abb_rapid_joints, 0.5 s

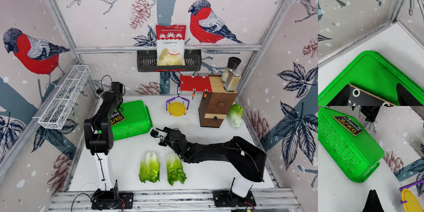R joints 55 101 49 37 18 -35, 322 74 158, 77 59 -26, 60 -52 61, 0. L joints 0 120 107 -49 -35 -48, 505 401 158, 37 58 -72, 83 -55 -1, 69. Camera -130 67 884, 66 0 -75, -2 -100 -1
T_ROB_R: MoveAbsJ [55.5,100.8,49.0,36.7,17.8,-34.9], vmax, fine, tool0;
T_ROB_R: g_MoveTo 0.0;
T_ROB_L: MoveAbsJ [0.0,120.2,106.8,-48.9,-35.1,-47.8], vmax, fine, tool0;
T_ROB_L: g_MoveTo 68.6;

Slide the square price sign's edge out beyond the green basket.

T_ROB_R: MoveAbsJ [60.5,113.2,61.7,34.0,19.0,-42.7], vmax, fine, tool0;
T_ROB_L: MoveAbsJ [0.0,120.0,106.9,-48.6,-34.1,-46.8], vmax, fine, tool0;
T_ROB_L: g_MoveTo 69.7;
